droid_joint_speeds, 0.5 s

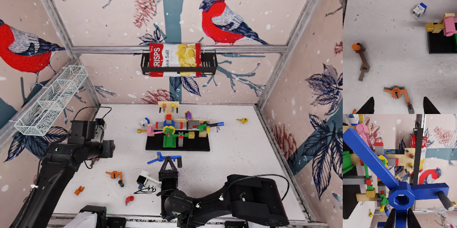R joints 86 103 42 79 81 -108, 195 28 216, 100 7 4, -4 1 100, 14. L joints -3 54 59 -58 -2 -3, 249 293 216, 60 -1 -80, 0 -100 1, 59. Camera -120 -6 802, 70 4 -72, 3 -100 -2

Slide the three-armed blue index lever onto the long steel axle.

[-0.39, 0.20, -0.01, -0.20, -0.28, 0.27, 1.00, 0.00, 0.00, 0.00, 0.00, 0.00, 0.00, 0.35]
